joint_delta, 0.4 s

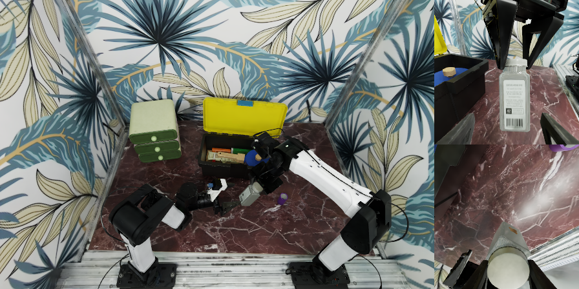R joints 35 95 88 -74 -10 87, 257 -93 184, 1 23 -97, -78 -60 -15, 42. L joints -35 102 24 75 42 1, 249 -8 142, 22 -97 -6, -97 -22 5, 72. Camera -102 68 904, 61 -2 -79, -1 -100 1

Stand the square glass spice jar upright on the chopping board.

R513540612459535418458 L556297417300442518501
